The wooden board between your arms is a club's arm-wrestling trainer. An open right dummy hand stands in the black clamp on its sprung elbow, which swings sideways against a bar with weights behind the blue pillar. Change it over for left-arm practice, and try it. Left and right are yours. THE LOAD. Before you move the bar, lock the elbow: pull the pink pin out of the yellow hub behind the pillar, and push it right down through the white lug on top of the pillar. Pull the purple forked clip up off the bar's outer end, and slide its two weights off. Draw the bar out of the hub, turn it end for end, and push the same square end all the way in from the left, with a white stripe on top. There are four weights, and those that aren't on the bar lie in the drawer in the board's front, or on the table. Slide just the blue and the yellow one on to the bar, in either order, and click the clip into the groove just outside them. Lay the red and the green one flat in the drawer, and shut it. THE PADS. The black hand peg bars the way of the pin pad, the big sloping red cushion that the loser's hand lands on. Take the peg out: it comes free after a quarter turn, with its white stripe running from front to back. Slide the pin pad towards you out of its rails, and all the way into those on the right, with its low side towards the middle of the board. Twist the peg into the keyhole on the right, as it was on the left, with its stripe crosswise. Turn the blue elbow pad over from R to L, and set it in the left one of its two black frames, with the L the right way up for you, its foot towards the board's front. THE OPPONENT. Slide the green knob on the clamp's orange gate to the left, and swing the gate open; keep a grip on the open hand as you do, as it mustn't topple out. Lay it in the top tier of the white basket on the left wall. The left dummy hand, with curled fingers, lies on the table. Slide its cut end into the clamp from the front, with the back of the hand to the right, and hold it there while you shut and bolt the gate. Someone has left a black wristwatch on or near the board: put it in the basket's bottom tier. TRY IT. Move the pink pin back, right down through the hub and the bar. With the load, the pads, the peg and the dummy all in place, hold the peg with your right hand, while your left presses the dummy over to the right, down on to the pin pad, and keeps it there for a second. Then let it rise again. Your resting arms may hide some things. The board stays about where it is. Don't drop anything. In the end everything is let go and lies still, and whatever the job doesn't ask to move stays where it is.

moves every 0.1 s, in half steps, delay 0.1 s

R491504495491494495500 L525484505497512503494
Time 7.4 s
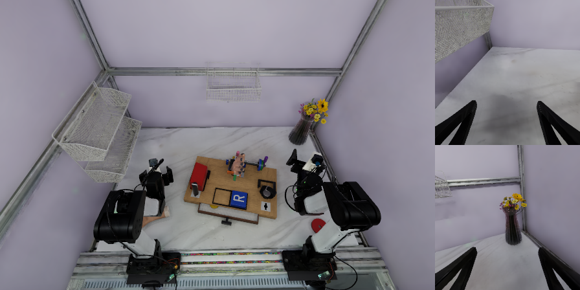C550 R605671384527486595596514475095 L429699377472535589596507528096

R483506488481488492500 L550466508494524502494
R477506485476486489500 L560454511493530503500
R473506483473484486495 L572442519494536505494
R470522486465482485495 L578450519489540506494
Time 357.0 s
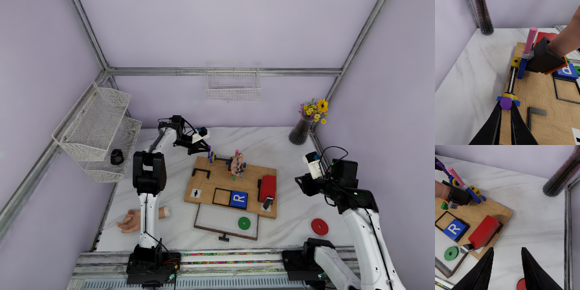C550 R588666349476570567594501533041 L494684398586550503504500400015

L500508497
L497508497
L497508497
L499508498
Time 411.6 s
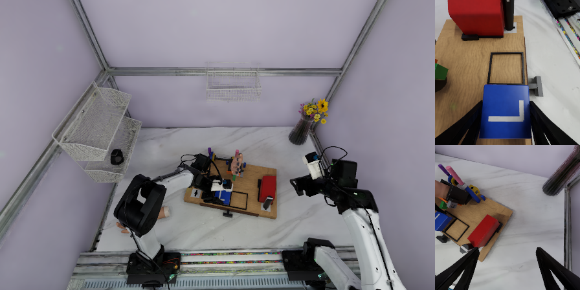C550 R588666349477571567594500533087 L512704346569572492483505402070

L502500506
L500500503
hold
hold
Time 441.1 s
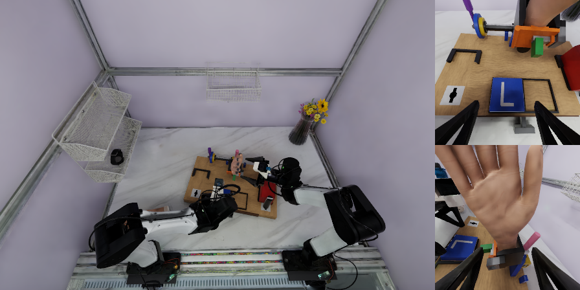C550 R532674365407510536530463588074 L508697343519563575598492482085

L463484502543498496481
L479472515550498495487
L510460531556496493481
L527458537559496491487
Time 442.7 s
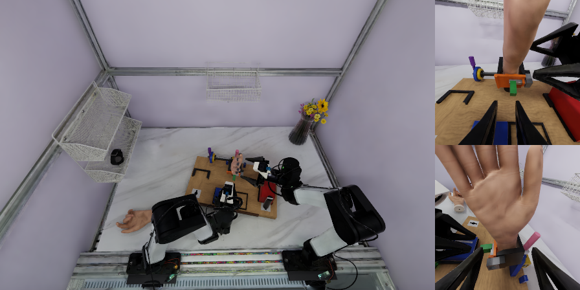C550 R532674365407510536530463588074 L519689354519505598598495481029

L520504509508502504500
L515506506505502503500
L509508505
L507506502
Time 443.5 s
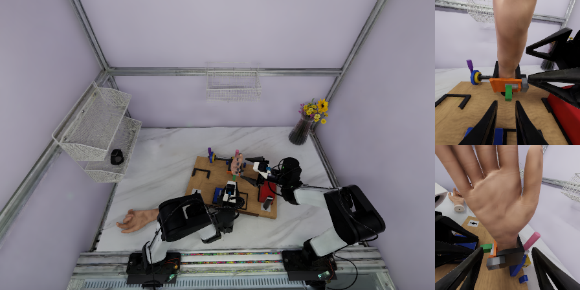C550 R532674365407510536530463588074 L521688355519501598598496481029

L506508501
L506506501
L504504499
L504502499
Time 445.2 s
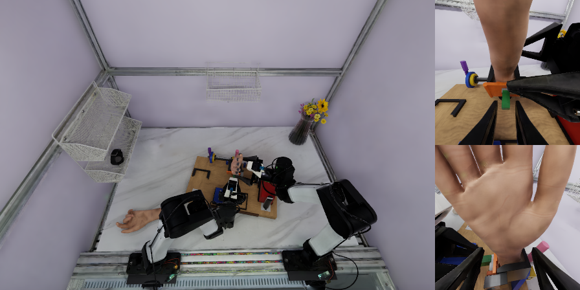C550 R526675367407509535529463588074 L523689360520502598598497480029

R477498516 L500502516
R483498514 L500502513
R489496512 L499502508
R492496509 L497502505
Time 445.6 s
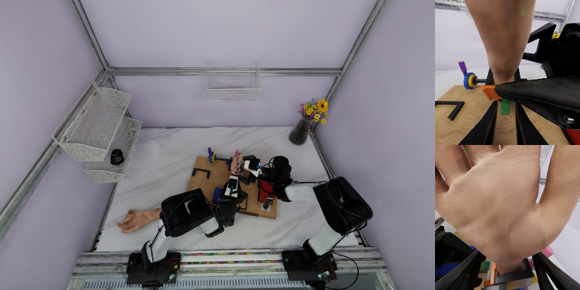C550 R523675368407509534529463588074 L523689361520502598598497480029

R492498509 L497502505
R492498509 L497500505
R493498508 L495500504
R495498507 L497502503
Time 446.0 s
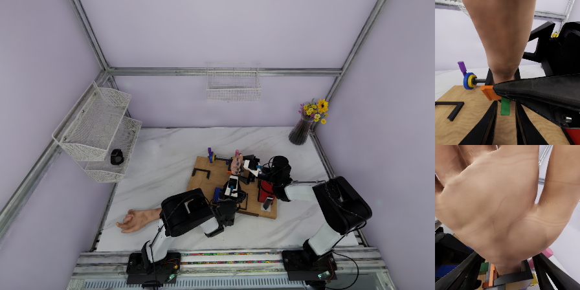C550 R523675368407509535529463588074 L523689362520502598598497480029

R497498503
hold
hold
hold
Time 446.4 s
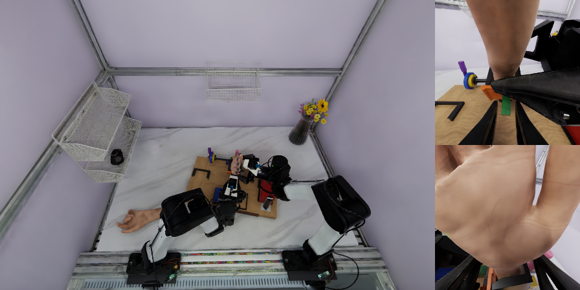C550 R522674369407508535530463588074 L523690362520502598598498480029

R501500502500500500460 L498498501500498500472
R501502502500500500460 L498498501500498500472
R503500503500502500460 L498498501500498500489
R501498502501500502460 L500498500500500500489
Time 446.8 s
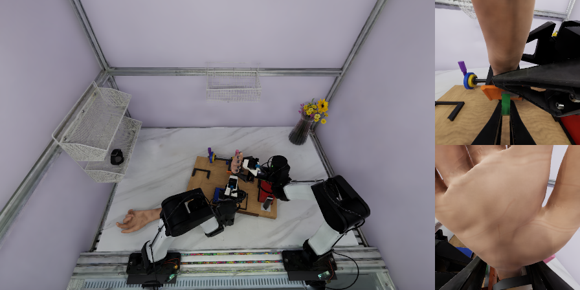C550 R522675368406508534529464589057 L523690362520502598598498480012

R501498502501500502460 L500498500500500500489
hold
hold
hold
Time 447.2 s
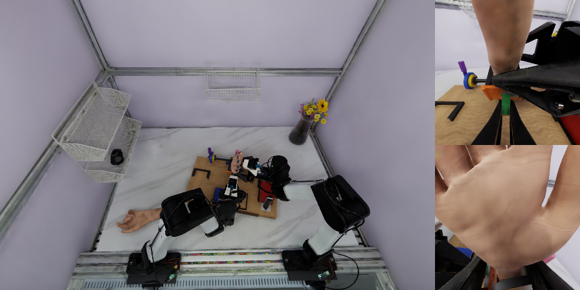C550 R522675368406508534529464589057 L523690362520502598598498480012

hold
L491498502
L483500504
L474500506
L465500508
L467500506
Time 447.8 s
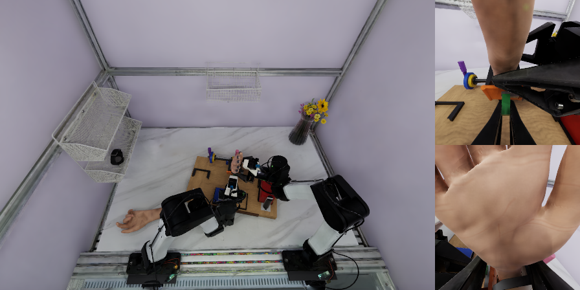C550 R522675368406508534529464589057 L523690362520502598598497480012

L474500506
L481500502502512506490
L482500500503524510490
L482500500504534515490
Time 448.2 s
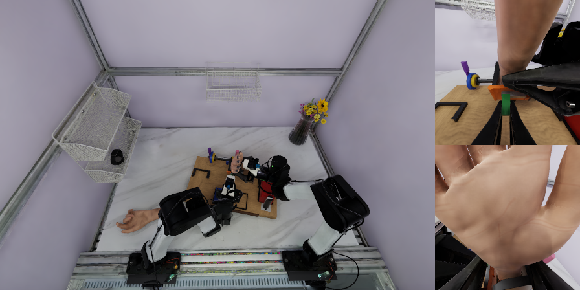C550 R522675368406508534529464589057 L520690362521502598598498479012

L486500499504540517490
L490500498505544519490
L490500498505544519490
L490500498507544518490
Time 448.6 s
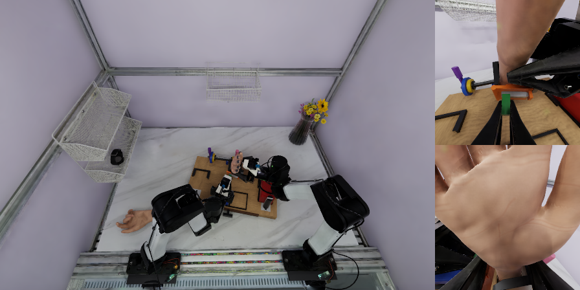C550 R522675368406508534529464589057 L518690362542503591591507458012

L490498498507542518490
L492498499507542518490
L492498499507542518490
L492498499505542519490
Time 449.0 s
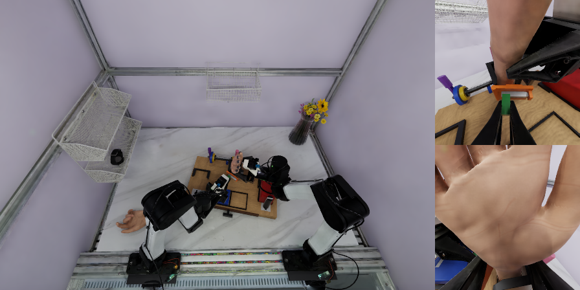C550 R522675368406508534529464589057 L516690362558504581580514442012

L493498501505542519490
L491498502505542519490
L491498502507542518490
L491498502505542516490
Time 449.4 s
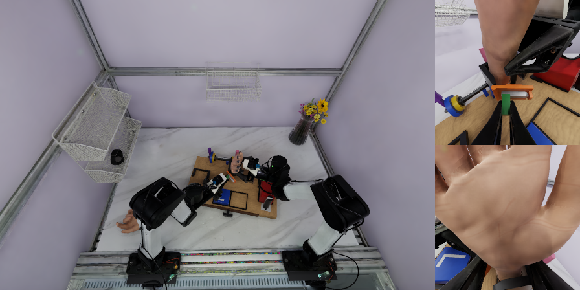C550 R522675368406508534529464589057 L515690361574509566564522426012

L494498502505540516490
L494498502505540519490
L494498502505540519490
L495498504505540519490
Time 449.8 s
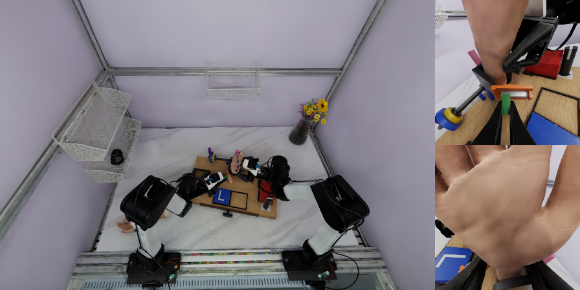C550 R522675368406507534529464589057 L513691362587515546541529414012

L495498504505540519490
L495498504505540519490
L495498504505540519490
L497498505505540519490
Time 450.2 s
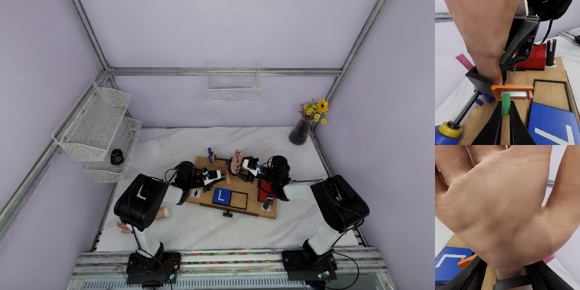C550 R522675368406507534529464589057 L512690363594522527518534408012

L497496505505540519490
L497496505504540517490
L497498505504540517490
L497496505504540517490
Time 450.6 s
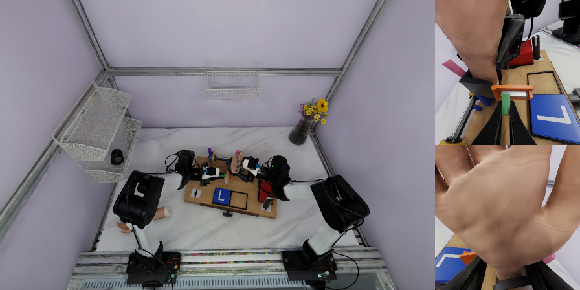C550 R522675368406507534529464588057 L511690363595530506495537407012

L497496505504540517490
L500498503503528513490
L501500502502514506490
hold
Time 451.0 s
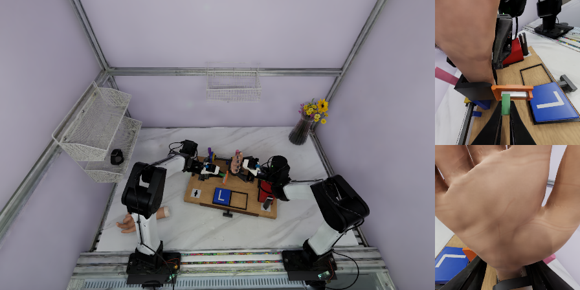C550 R522675368406508534529464588057 L510690364592537490475537410012

hold
hold
L503500500500502500515
L501500502500502500515
L503500500500502500513
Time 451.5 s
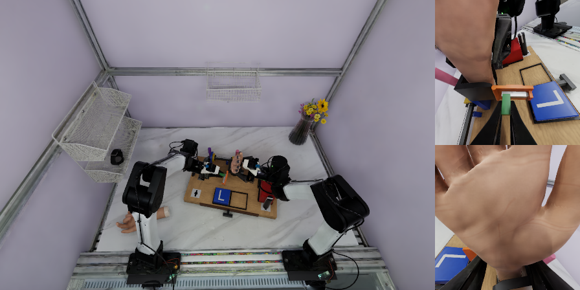C550 R522675368406507534529464588057 L510689365592538489474538411019

L501504494
L500508490
L499506493
L472492497
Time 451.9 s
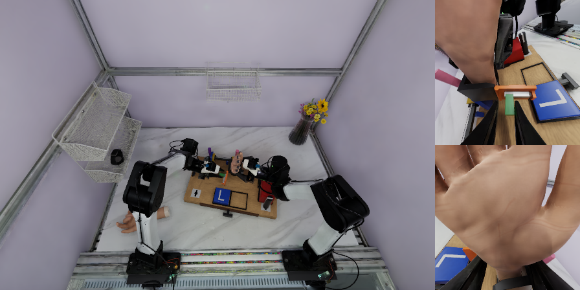C550 R522675368406507534529464588057 L510689366592538489474539412026

L444480501
L450480502
R499504493 L469484497
R497506484 L493492485495504497500
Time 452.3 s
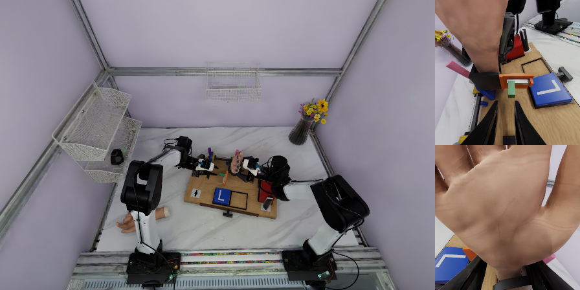C550 R522675368406507534529464588057 L503688368592539491475539411026

R497508477 L503492485496504495500
R496512473 L505492491496502495500
R495516465 L505490493
R493518457 L505490493
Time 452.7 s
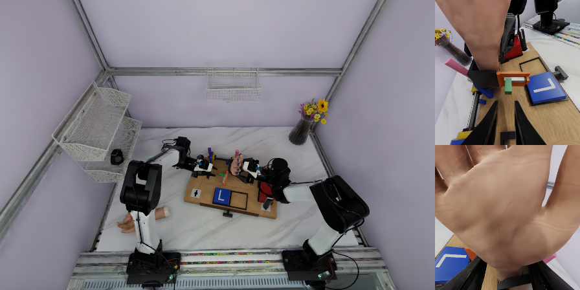C550 R522675367407506535531462587057 L502688367591540490474538411026

R492518455493500498490 L503492495
R493516459 L503494497
R495510468 L502496499
R498504481
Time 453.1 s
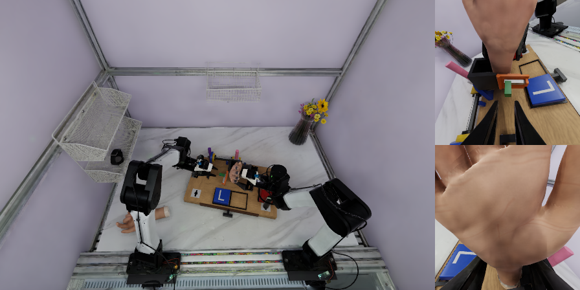C550 R521678360406508534529462588057 L503687366592538489474538411026

R499500483
R499500483
R498502478
R498502478
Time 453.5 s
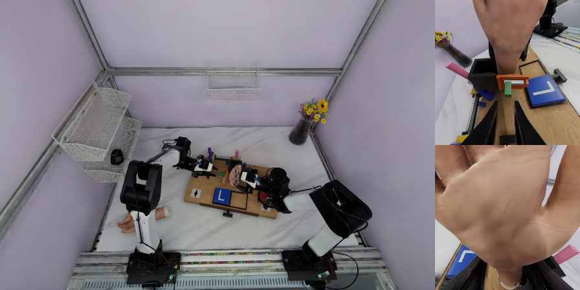C550 R520680357407509535529463588057 L503687366592537489474538411026

R496496480
R496486485
R497480493505500506490
R497476497507500505490
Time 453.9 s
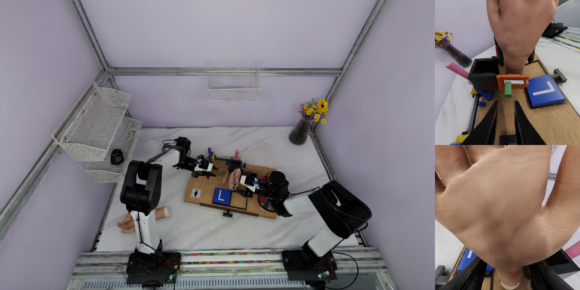C550 R520683354407512535529465589057 L503687366592537489474537411026

R497474497507500505490
R497474497507500505490
R497476497507500505490
R497478497505500506490
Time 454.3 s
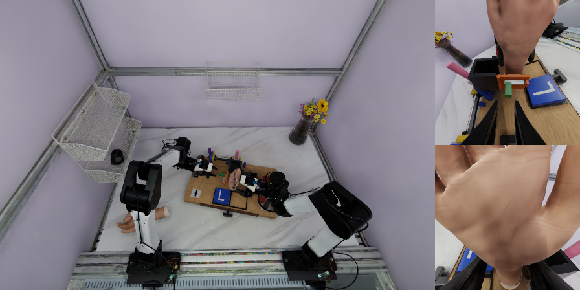C550 R520683354407511535529464589057 L503687366592537489474537411026

R499486498
R500490500
R500494500
hold
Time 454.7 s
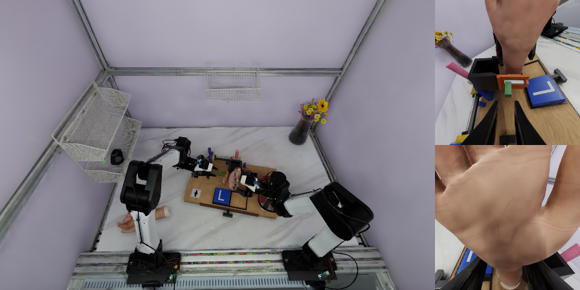C550 R520681354407509535530464588057 L503687366592537489474537411026

hold
hold
hold
hold
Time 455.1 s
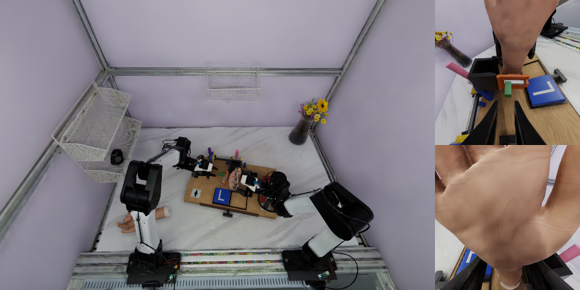C550 R520680354407508535530463588057 L503687366592537489474537411026

hold
R501476479 L465476482494492499505
R502448458 L431454463487482500505
R498440440494496505490 L418436456482476500508
R492448439486496509490 L417428464480476498506
R489482445474496506490 L431438466479478496500
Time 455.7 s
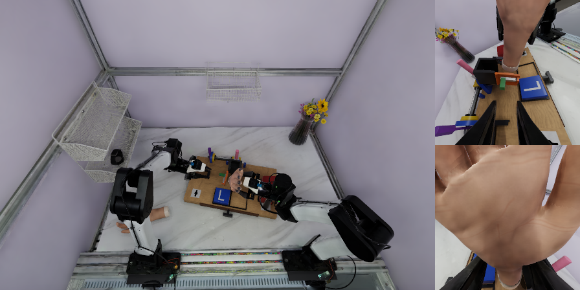C550 R519671348406503534530461587057 L495682362592538494481534408032

R487502452464496503490 L438446465472478494506
R486496454463498505490 L439442467469478494506
R487486459466498509490 L446436472471478493500
R483470463463496515490 L447422476467474488506
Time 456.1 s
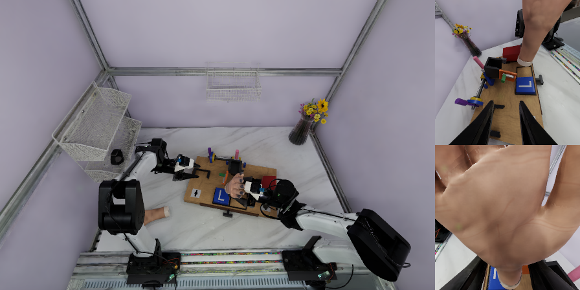C550 R517664337404500528527471592057 L484672358593537504493526404041

R478460469458496518490 L448404483466470486506
R474450480455494521490 L451394491465468485508
R470436491456494525490 L459394494463468483506
R466420509457494530490 L472404497464470481507
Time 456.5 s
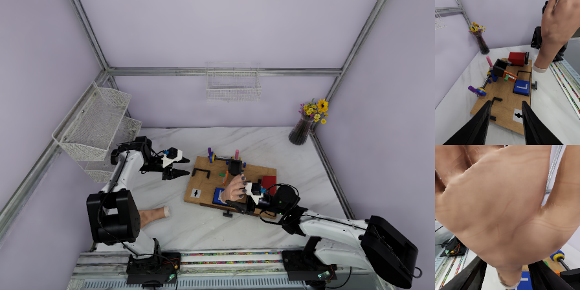C550 R513658328403495522523492597057 L475659356593534515511512401050

R464410522457492532490 L480412501464472481505
R462408536458492534490 L488414507465474479507
R463408546458490534490 L493414516468474480505
R463408559459488536490 L498412523470474478507
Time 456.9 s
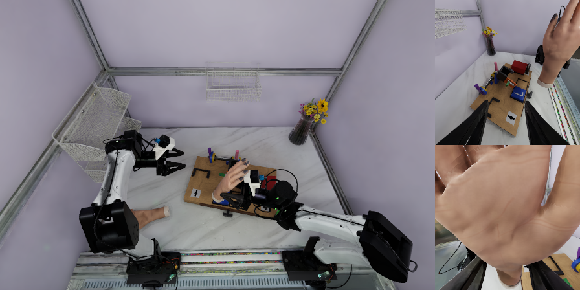C550 R507647330403486520518517597056 L472646356593530522525496403059

R465404567461488537490 L501412530472472479505
R466404585463488537490 L512404544474472477507
R469404595463488537490 L523398556474472477505
R474414595468488534490 L535404565477476478508
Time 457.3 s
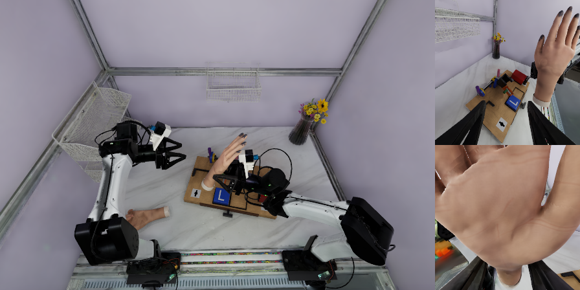C550 R500636340405474520508540591056 L473635359592525530536477410067

R478426590473488530490 L532414572479476481506
R482438582476488525490 L529424574485474484500
R482446582479490522490 L515442560492478491500
R482454586481492518490 L502460547499482496500
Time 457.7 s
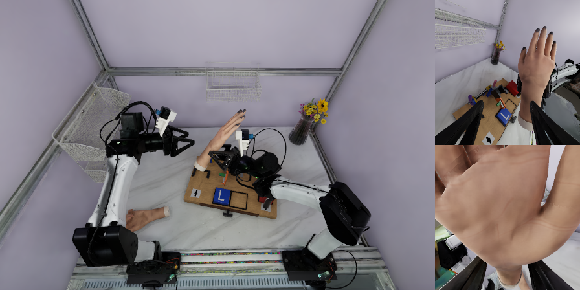C550 R497627353409464520498552585056 L479625364592521533538463416074

R486460584484494515490 L492476538504484499500
R490472567488496510490 L490484532506488501500
R493478558489498509490 L490488529508490504500
R492482553492498506490 L490490526508492504500
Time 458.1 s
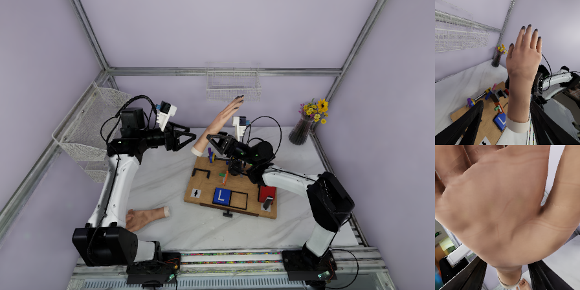C550 R494620365412458520490560580056 L481621367591519536541458419074

R492482553494498505490 L493492523508494504500
R493486552494500505490 L495496517507496502500
R495492548494502502490 L498498510
R496494542494502502490 L498498504
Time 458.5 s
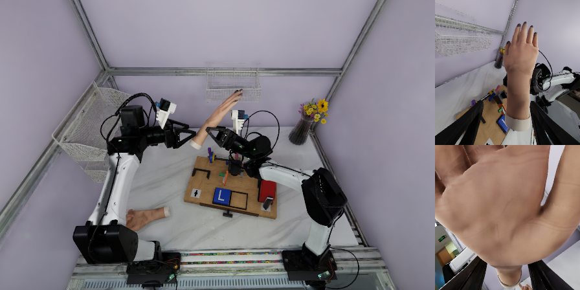C550 R493617371413455520485563576056 L480620370590519540544461419074

R496496539
R494498541
R494498541496504501490
R493500542
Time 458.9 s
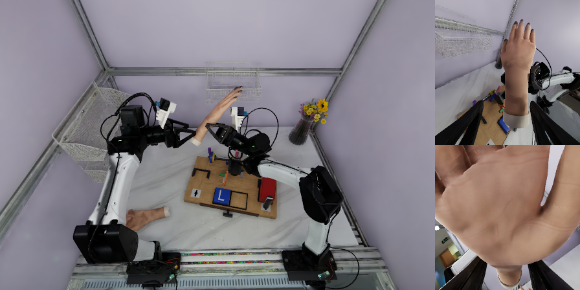C550 R493616373414454519483564575056 L480620370590519540544462419074

R495504538
R496506534496506498490
R498508530497506497490
R499506527499506498490
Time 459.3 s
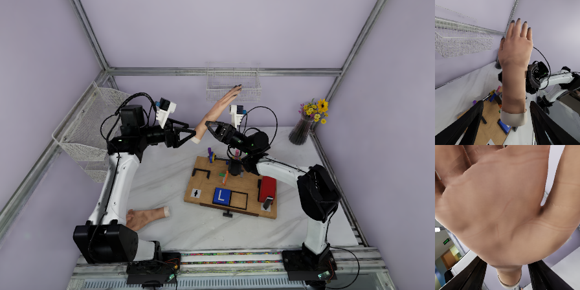C550 R492615375414453519482564574056 L480620370590519540544462419074

R499506527499506498490
R499506527499506498490
R499508524497506497490
R500506518
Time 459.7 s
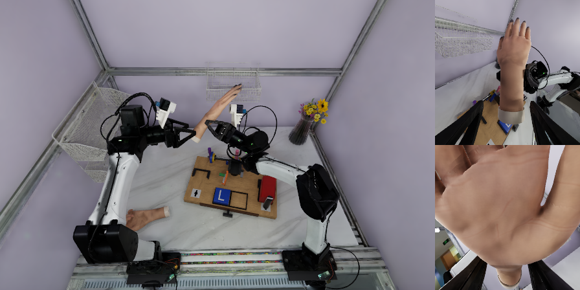C550 R492615376414453520482564574056 L480620370590519540544462419074

R498504510
R499500506
hold
hold
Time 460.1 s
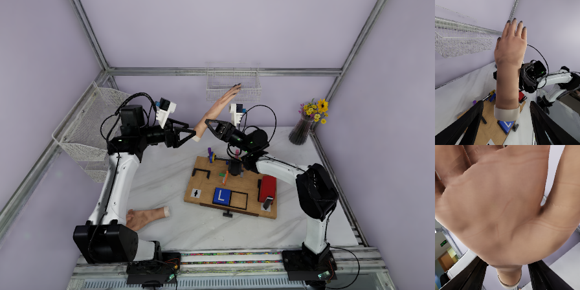C550 R492616378414455522484566574056 L480620370590519540544462419074

hold
hold
hold
L514508504497500500495
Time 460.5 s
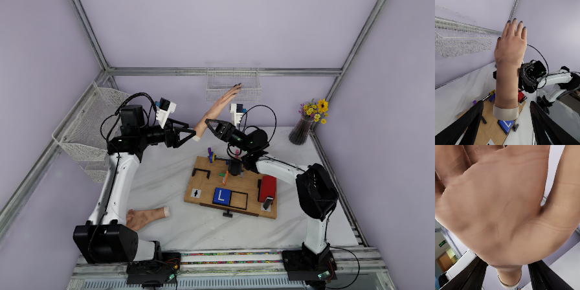C550 R492616378414454522485566574056 L480620370590519540544462419074

L526512510497498500495
L530516514
L528522519
L515522519497494500500
